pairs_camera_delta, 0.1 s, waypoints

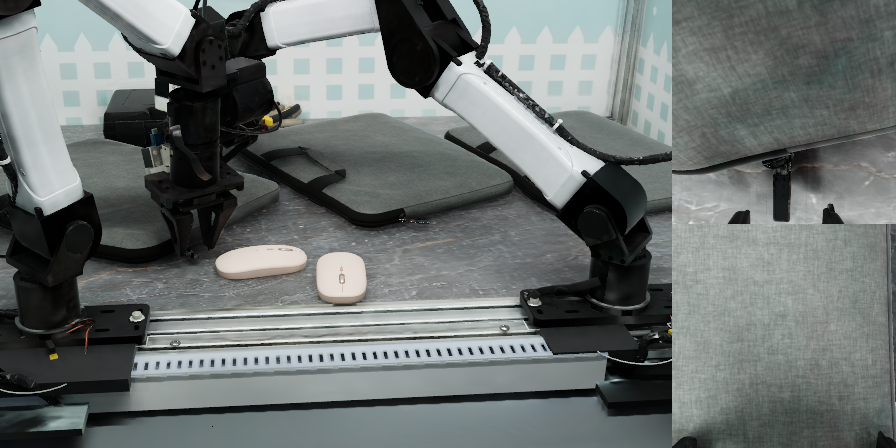R -196 -82 1322, -40 69 60, 57 -33 75, 78. L -172 22 1121, -7 87 49, 81 -24 53, 34. Camera 502, 0 -91 -40

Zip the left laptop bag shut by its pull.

R: position x=+12 y=+28 z=+3 rotation rx=-2.8 ry=+1.6 rz=-3.6 | L: position x=-3 y=-36 z=-20 rotation rx=+0.1 ry=-0.2 rz=+1.2 grip=+1
